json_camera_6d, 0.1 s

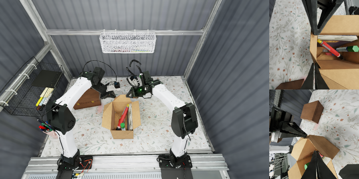R -48 45 826, -79 32 52, 56 5 83, 0. L -138 49 832, 59 50 63, 4 77 -64, 0. Camera 877, 0 -64 -77
{"right": {"position": [-0.048, 0.045, 0.826], "rotation": [-0.235, -0.948, 0.216, 0.562, 0.049, 0.826], "gripper": 0.000}, "left": {"position": [-0.138, 0.049, 0.832], "rotation": [0.804, -0.405, -0.436, 0.038, 0.766, -0.642], "gripper": 0.000}}

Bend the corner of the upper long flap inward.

{"right": {"position": [-0.051, 0.051, 0.830], "rotation": [-0.237, -0.944, 0.231, 0.557, 0.063, 0.828], "gripper": 0.000}, "left": {"position": [-0.132, 0.058, 0.824], "rotation": [0.809, -0.407, -0.425, 0.064, 0.779, -0.624], "gripper": 0.000}}
